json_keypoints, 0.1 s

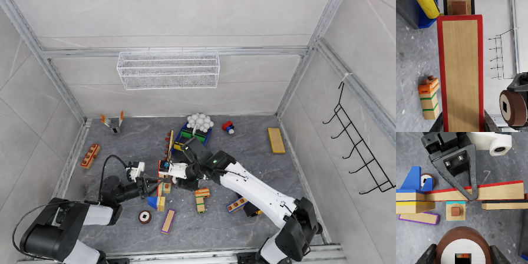R 257 17 204, 14 58 -80, 99 -11 9, 51. L 283 91 131, 35 -93 -9, -7 -12 99, 31. Camera -67 -30 912, 61 -4 -79, -5 -100 2
{"right": {"points": [240.9, -53.3, 299.9, 222.4, 20.5, 200.6, 292.4, 12.6, 206.8]}, "left": {"points": [241.7, 203.1, 141.8, 281.4, 87.9, 156.4, 285.1, 94.2, 105.6]}}

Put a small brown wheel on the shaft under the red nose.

{"right": {"points": [239.0, -55.5, 295.3, 240.5, 15.3, 197.3, 270.3, 11.9, 199.9]}, "left": {"points": [241.5, 203.7, 142.5, 283.4, 90.8, 142.8, 285.3, 93.2, 123.0]}}
